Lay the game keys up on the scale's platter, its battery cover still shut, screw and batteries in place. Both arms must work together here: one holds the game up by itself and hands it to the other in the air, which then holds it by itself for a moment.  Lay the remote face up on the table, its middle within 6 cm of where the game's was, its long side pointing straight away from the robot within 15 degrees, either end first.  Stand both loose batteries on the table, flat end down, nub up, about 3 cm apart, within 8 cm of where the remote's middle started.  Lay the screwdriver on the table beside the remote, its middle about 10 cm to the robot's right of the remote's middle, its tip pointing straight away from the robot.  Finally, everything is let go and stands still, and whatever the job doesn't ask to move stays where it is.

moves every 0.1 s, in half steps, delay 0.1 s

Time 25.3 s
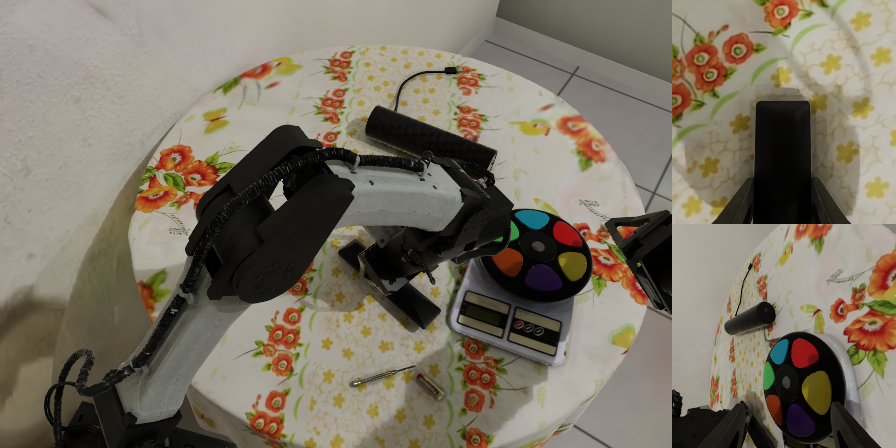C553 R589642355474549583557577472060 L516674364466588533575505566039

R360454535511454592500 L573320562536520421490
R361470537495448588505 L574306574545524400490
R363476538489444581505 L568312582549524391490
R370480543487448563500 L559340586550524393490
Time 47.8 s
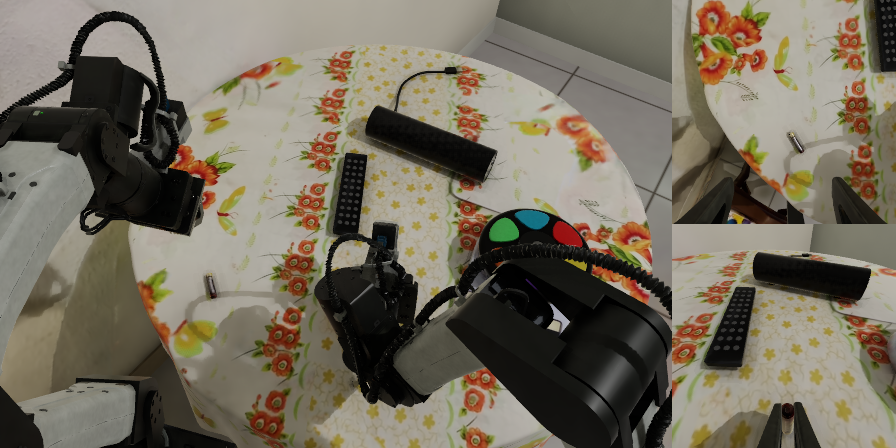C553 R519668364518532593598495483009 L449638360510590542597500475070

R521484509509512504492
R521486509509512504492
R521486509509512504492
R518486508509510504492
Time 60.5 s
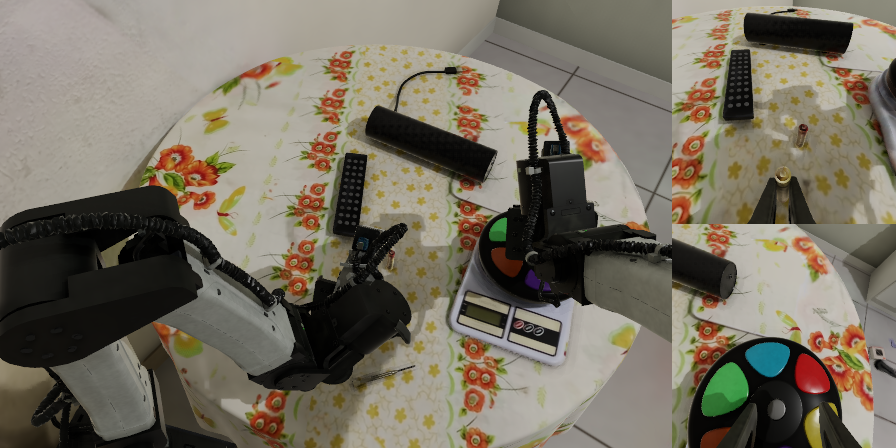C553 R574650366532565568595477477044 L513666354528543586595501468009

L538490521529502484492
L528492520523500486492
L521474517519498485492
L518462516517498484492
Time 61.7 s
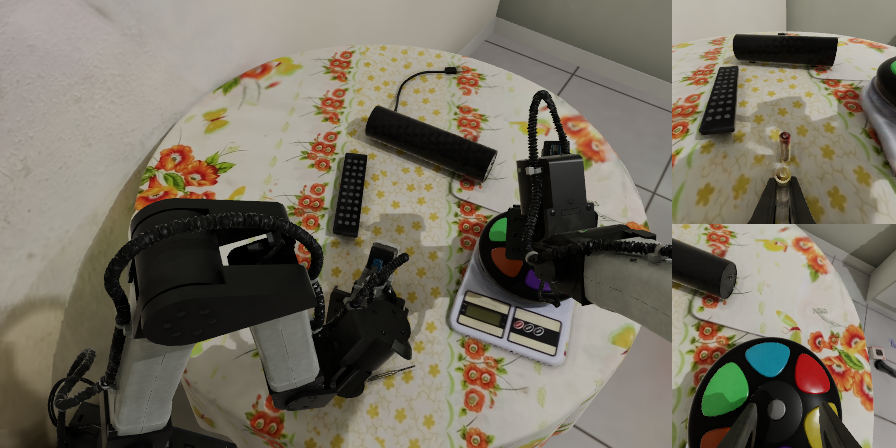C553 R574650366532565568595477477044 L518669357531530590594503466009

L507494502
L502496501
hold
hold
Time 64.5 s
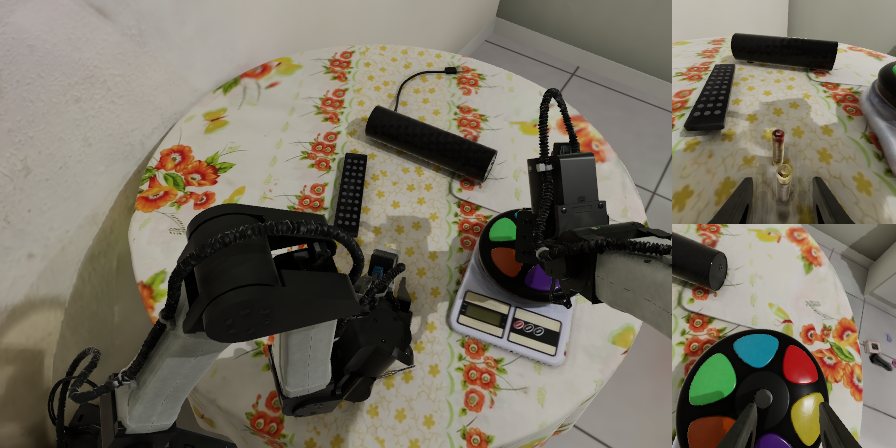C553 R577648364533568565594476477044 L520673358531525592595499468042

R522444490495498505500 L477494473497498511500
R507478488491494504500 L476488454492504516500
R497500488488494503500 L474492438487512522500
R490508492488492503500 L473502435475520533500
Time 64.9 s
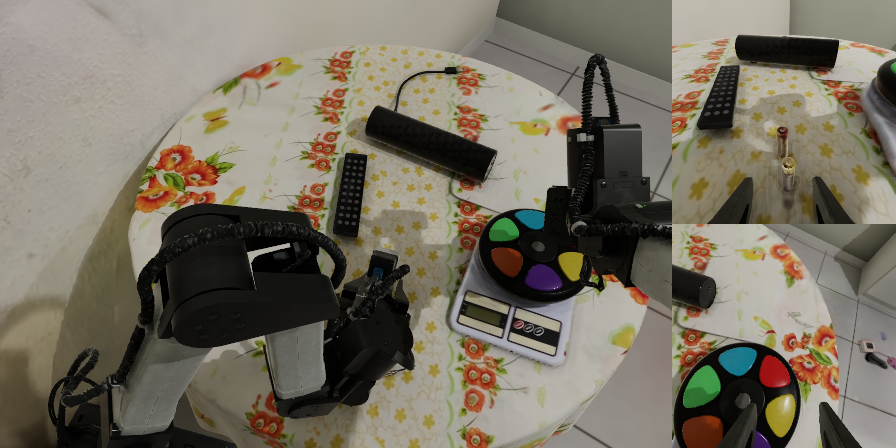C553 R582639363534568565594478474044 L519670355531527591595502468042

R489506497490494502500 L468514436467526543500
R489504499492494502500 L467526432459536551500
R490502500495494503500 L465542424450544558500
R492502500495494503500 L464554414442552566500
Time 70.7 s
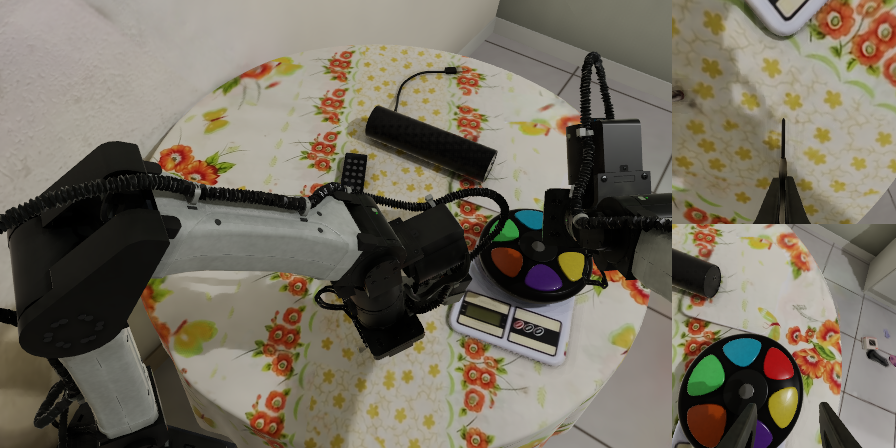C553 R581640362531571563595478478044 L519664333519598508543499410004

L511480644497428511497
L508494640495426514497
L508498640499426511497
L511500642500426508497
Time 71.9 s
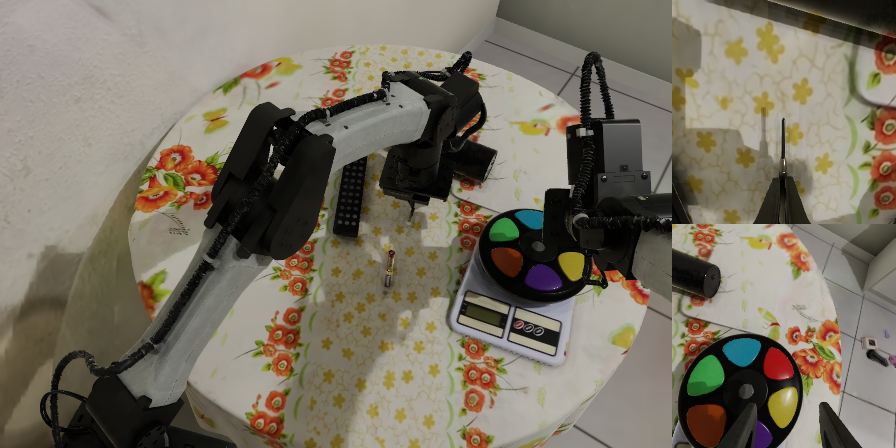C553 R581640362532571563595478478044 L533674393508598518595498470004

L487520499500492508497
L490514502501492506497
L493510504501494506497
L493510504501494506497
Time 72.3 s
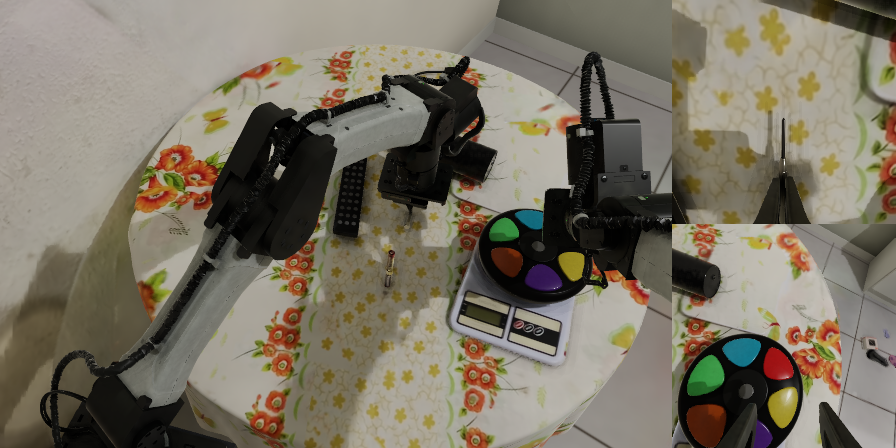C553 R581640362532571563595478478044 L532676392507598517596498470004

L493510504503494505497
L493508504503494505497
L493506504503494505514
L496506501501496504513
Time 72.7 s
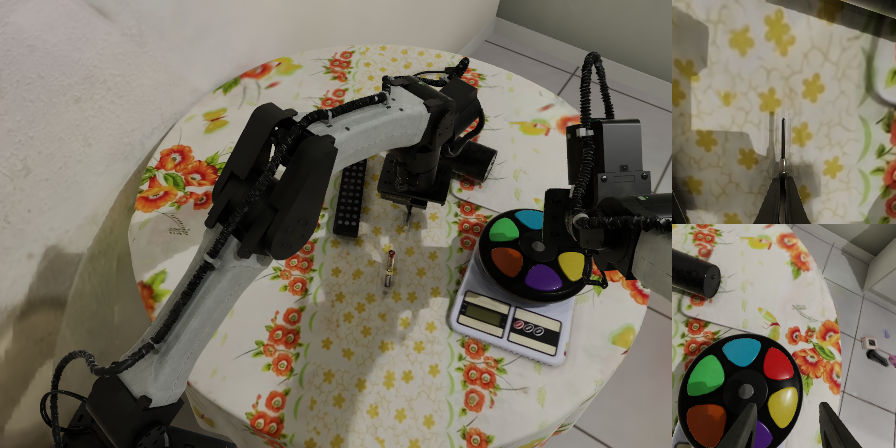C553 R581640362532571563595478478044 L532676393506598518596500472005

L498506499500498502510
hold
hold
hold
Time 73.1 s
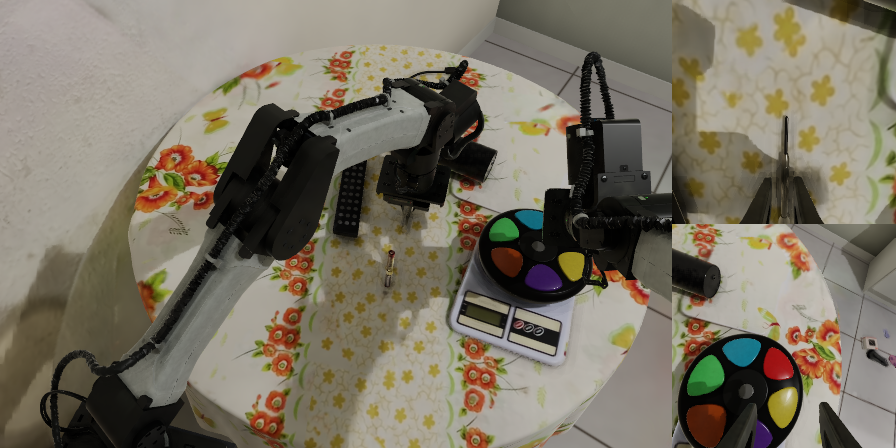C553 R581640362532571563595478478044 L531677393504598518596501474016

hold
hold
hold
L502494501
L502494501
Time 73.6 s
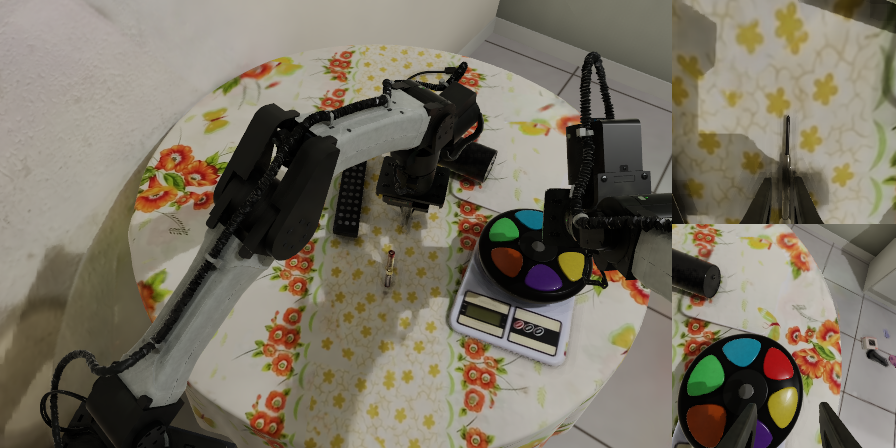C553 R581640362532571563595478478044 L531678393504598518596501474016

L502494501
L502494501
L502494501
L502494501
L502494501
L502494501
L502494501
L502494501
L502494500
L502494500
L502494501
L500494502
L500494502
L502494501
L502496500
L502496500
L502496500
L502496500
L502496501
L500496502
L494480493499500502513
L490466486495502505513
L492438492498504500515
L490418500503506497509
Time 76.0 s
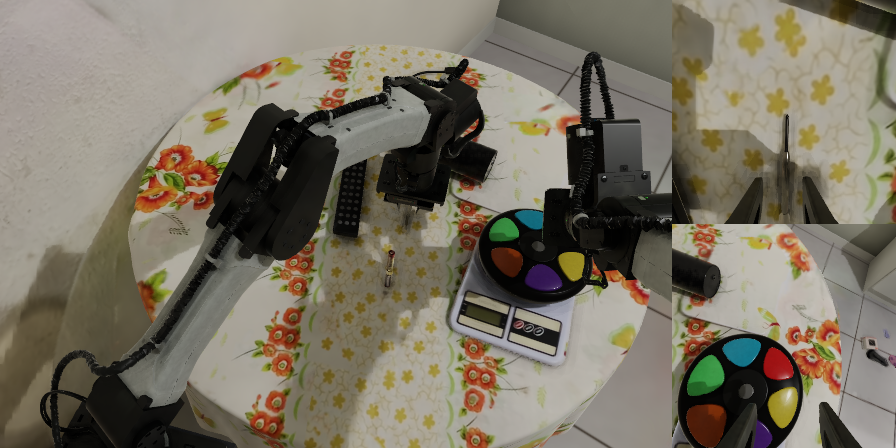C553 R581640362532571563595478478044 L531676393504598518596501474030

L456404499505506497511
L426390500505506495507
L386396499505504495511
L364416501503502497508
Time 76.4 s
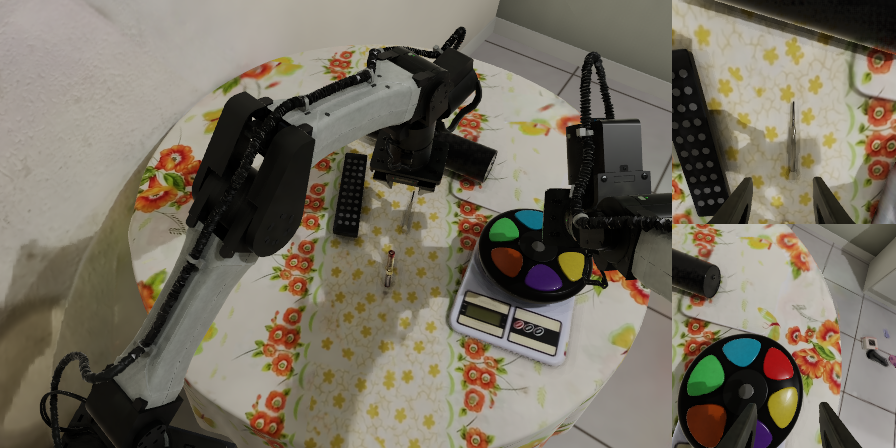C553 R581640362532571563595478478044 L526661393507597522596499472045

L361444498500500500511
L378458498501502498507
L411474498501502498506
L435482498
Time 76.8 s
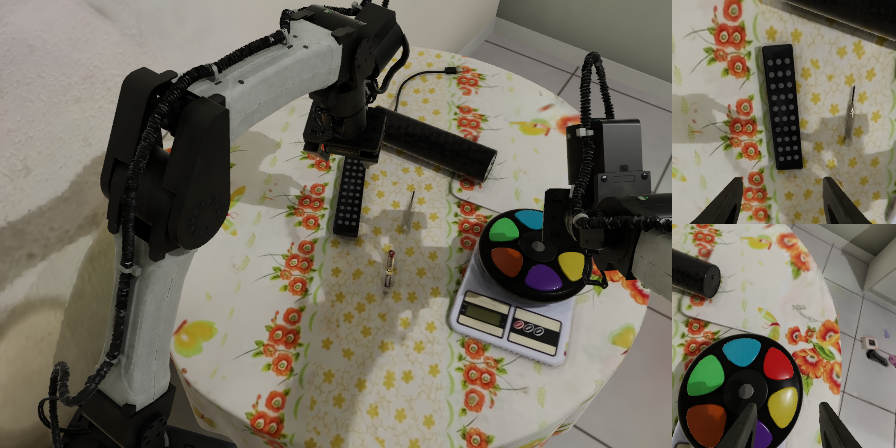C553 R581640362532571563595478478044 L503649394507597524597499476057

L471494499
L488504495499506496500
L498510492
L499508494
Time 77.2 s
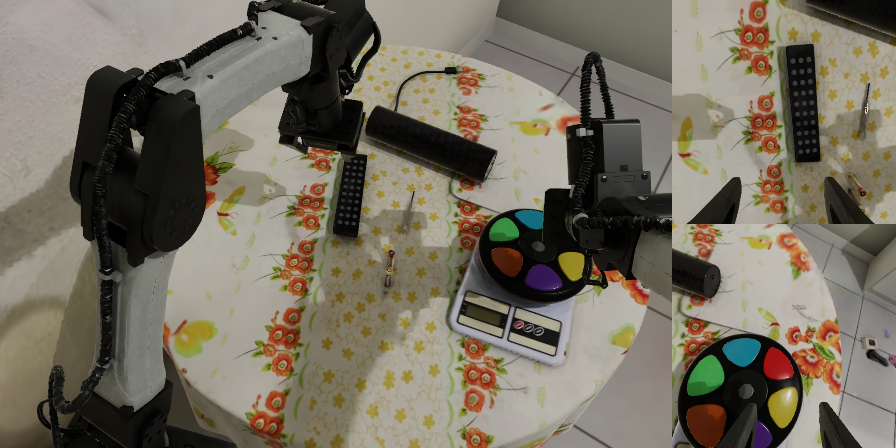C553 R581640362532571563595478478044 L498647394508597524597499475059

L497504497
L498502499
L498502499
hold
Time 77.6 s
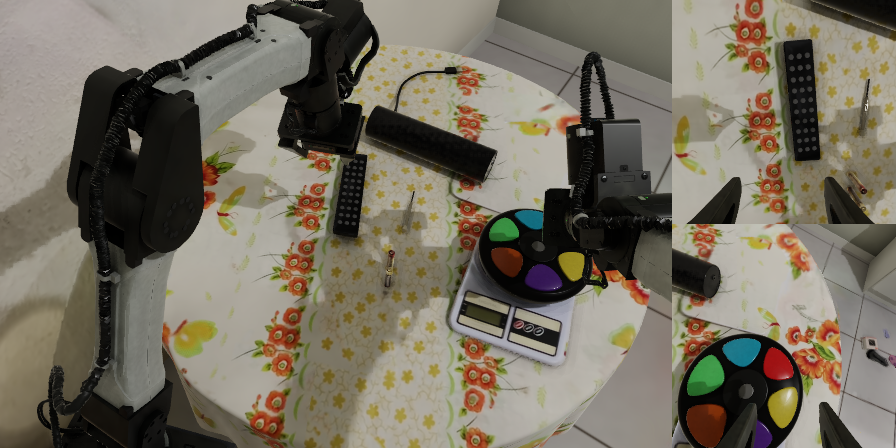C553 R581640362532571563595478478044 L497647394509597524597498474059

hold
hold
hold
hold
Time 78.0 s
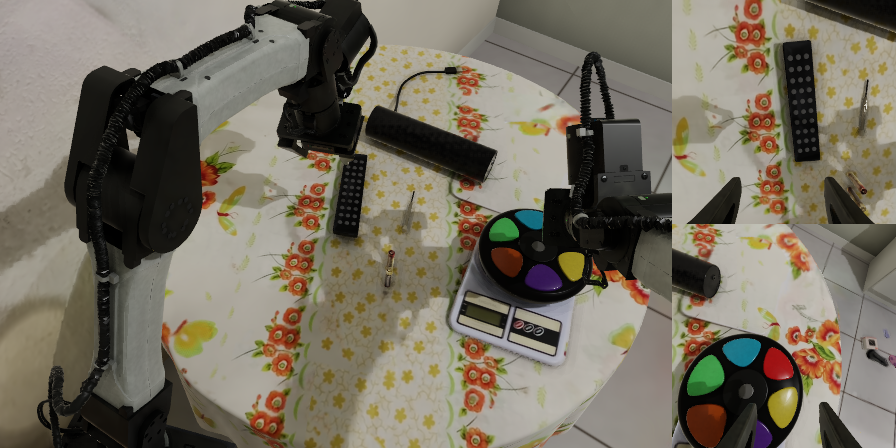C553 R581640362532571563595478478044 L497647394509597524596497474059

hold
hold
hold
hold
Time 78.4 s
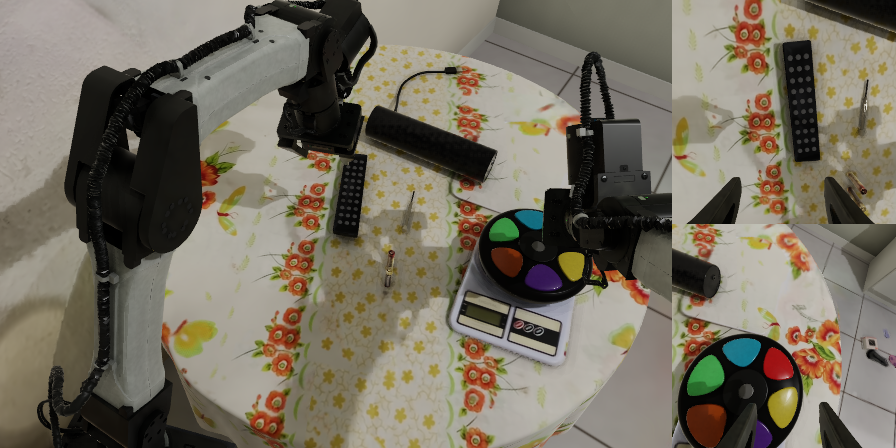C553 R581640362532571563595478478044 L497647394509597524596497474059

hold
hold
hold
hold
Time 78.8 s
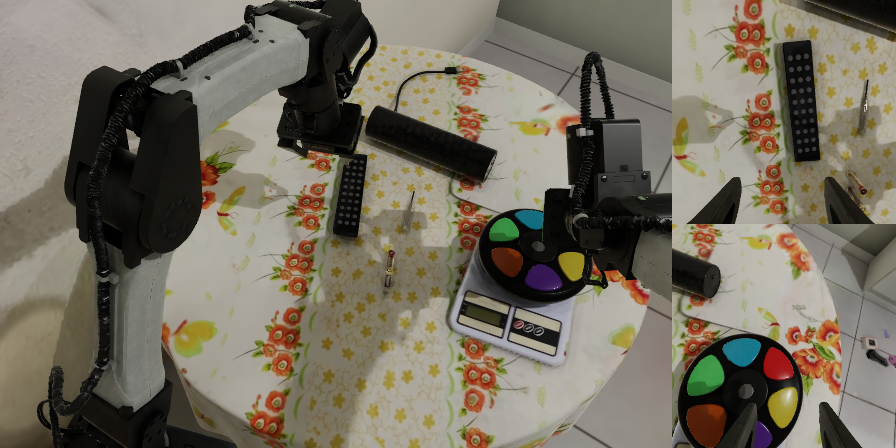C553 R581640362532571563595478478044 L497647394509597524596497474059

hold
hold
hold
hold
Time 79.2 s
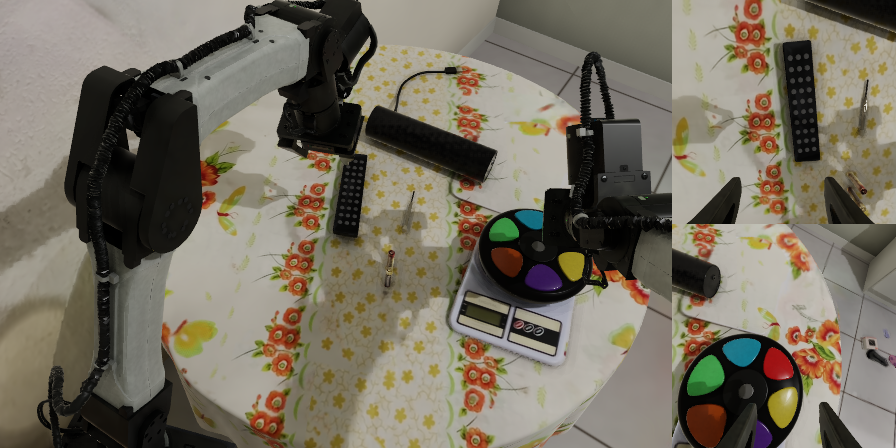C553 R581640362532571563595478478044 L497647394509597524596497474059

done
